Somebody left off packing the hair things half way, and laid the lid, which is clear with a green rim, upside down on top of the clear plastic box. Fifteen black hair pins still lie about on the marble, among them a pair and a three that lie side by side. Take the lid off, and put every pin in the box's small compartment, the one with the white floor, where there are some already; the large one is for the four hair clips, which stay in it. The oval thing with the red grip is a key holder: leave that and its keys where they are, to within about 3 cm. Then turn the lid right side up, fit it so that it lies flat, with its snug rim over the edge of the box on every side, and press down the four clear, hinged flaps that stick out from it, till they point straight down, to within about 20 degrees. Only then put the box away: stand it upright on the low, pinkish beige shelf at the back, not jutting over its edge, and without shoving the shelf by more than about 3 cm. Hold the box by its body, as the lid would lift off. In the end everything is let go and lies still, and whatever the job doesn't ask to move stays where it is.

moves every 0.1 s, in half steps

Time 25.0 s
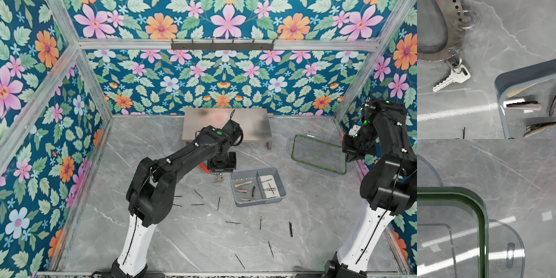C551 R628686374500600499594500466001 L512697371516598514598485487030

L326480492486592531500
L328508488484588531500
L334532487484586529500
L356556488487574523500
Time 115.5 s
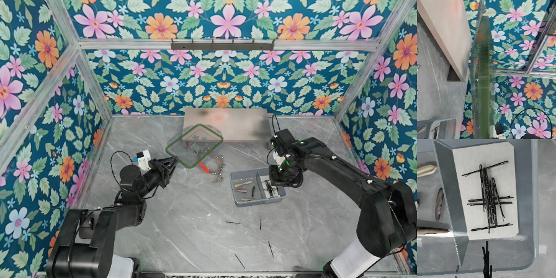C551 R561697356495599513600505501003 L472676370564510576507401508011

R490574564508518504497
R495598546506512502497
R500588532508510502497
R505574522506508502497
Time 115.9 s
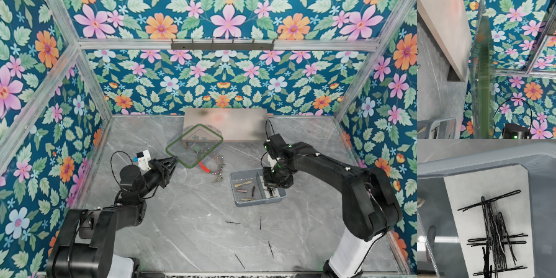C551 R560710361495599512600506498003 L472676370564510576507401508011

R505540520510508503497
R505520520510508503497
R507512514506508500514
R510510509504508500511
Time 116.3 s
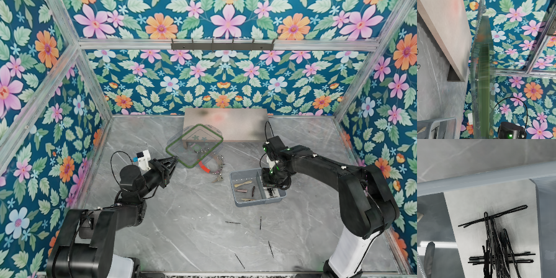C551 R559712363493599515600507498010 L472676370564510576507401508011

R512496503502508500508
R512482503502508500500
R510444497502506498500
R508404492
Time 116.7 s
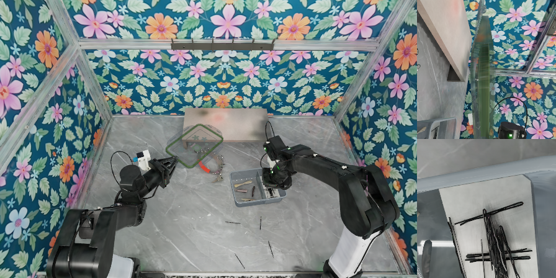C551 R560711362494599514600506496015 L472676370564510576507401508011

R491382483504494498500
R478380471504484498500
R451418439498458494518
R433454416495436488518
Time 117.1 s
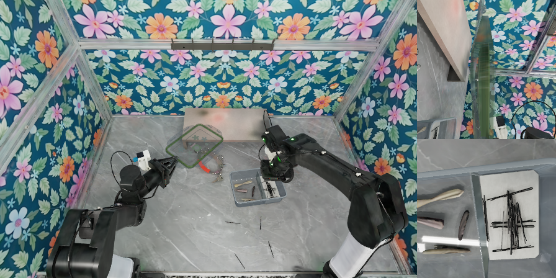C551 R553696359492599515599507508027 L472676370564510576507401508011

R423478408493416486511
R423482413495404486500
R426480424499398488500
R428482432499394488500
